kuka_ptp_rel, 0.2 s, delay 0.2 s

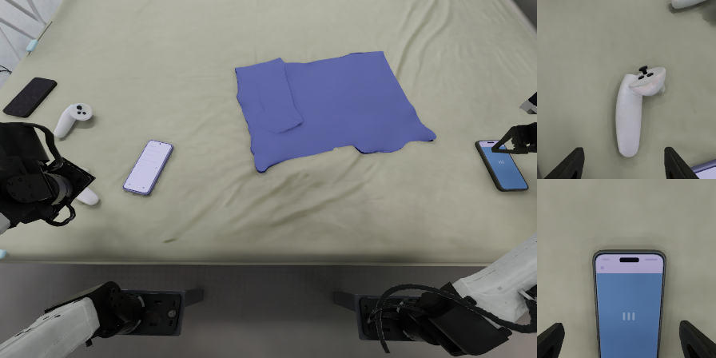R joints -45 144 135 -73 -11 -47, 390 -635 60, 24 3 -97, 5 -100 -2, 94. L joints 22 68 35 -24 -24 -31, 239 460 92, 31 56 -77, 87 -49 0, 65. Camera 72 7 531, 42 0 -91, 2 -100 0

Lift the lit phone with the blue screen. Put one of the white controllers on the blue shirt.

R: PTP_REL {A1 -0.01, A2 0.18, A3 -3.05, A4 3.03, A5 0.01, A6 0.00}
L: PTP_REL {A1 1.14, A2 4.83, A3 -1.41, A4 6.85, A5 0.61, A6 1.25}
L: GRIP(64.9)
